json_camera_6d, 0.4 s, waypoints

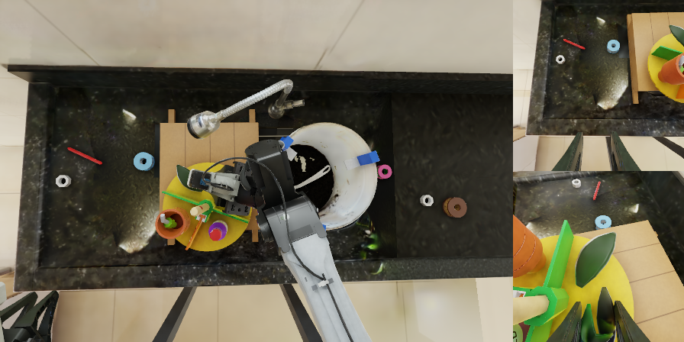R -91 28 541, -74 -11 66, 21 -97 7, 36. L -346 208 392, -7 -50 87, 100 -1 8, 30. Camera 692, 6 -8 -99
{"right": {"position": [-0.091, 0.028, 0.541], "rotation": [-0.637, -0.195, -0.746, 0.212, -0.974, 0.074], "gripper": 0.036}, "left": {"position": [-0.346, 0.208, 0.392], "rotation": [0.032, -0.869, -0.494, 0.997, -0.007, 0.076], "gripper": 0.030}}

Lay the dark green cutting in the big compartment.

{"right": {"position": [-0.091, 0.037, 0.562], "rotation": [-0.647, -0.220, -0.730, 0.213, -0.971, 0.103], "gripper": 0.034}, "left": {"position": [-0.347, 0.208, 0.392], "rotation": [0.033, -0.867, -0.498, 0.997, -0.004, 0.073], "gripper": 0.029}}
